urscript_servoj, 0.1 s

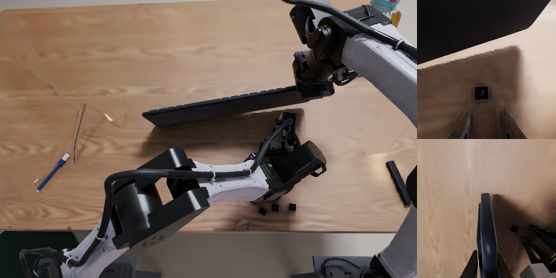R joints 20 110 98 -63 8 102, 410 -187 153, 29 -4 -96, -95 -12 -29, 18. L joints -64 137 90 -4 -40 -37, 335 -141 16, 79 -16 -59, -21 -98 -2, 37. Camera 1 -1 720, 44 5 -90, 1 -100 -6
servoj([0.3506, 1.9223, 1.7053, -1.0919, 0.1463, 1.7824]) # right
rq_move(206) # right
servoj([-1.1243, 2.3966, 1.5662, -0.0670, -0.6902, -0.6467]) # left
rq_move(153) # left

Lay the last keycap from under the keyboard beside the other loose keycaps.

rq_move(218) # right
servoj([-1.1108, 2.4020, 1.5868, -0.0625, -0.7201, -0.6557]) # left
rq_move(149) # left
